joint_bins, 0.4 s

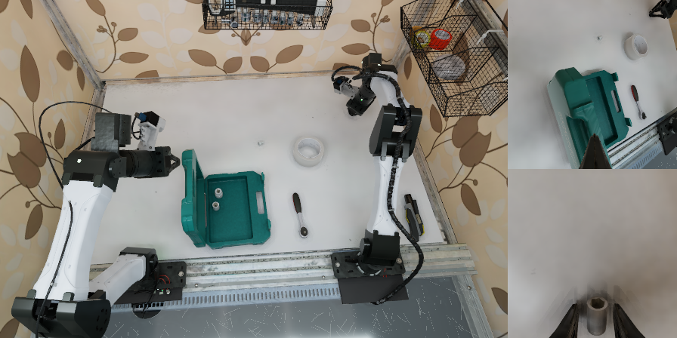R joints -9 149 134 -61 -1 -55, 552 -389 17, 24 -2 -97, 70 -69 19, 30. L joints -7 57 65 -64 29 -8, 222 197 257, 43 -53 -73, -26 -85 47, 0. Camera -175 31 917, 49 -3 -87, -6 -100 0

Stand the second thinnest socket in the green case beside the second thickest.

128 128 128 128 128 128 79 174 93 101 99 151 139 0
